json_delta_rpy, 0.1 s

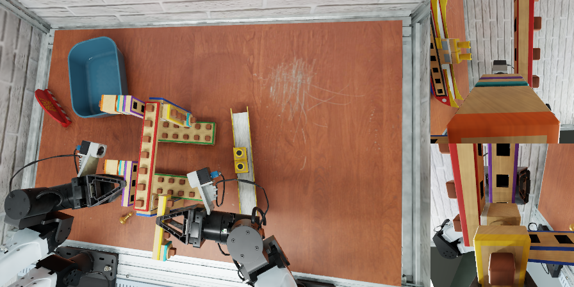R 197 -2 208, 2 100 0, 0 0 -100, 31. L 261 98 208, 27 -96 0, 0 0 100, 31. Camera 318 -181 696, 9 17 -98, 7 -98 -17

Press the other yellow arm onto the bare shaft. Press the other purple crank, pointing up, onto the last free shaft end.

{"right": {"position": {"x": -0.1, "y": 0.5, "z": -0.4}, "rotation": {"roll": -0.2, "pitch": 0.0, "yaw": 0.1}, "grip": 0.00}, "left": {"grip": 0.00}}
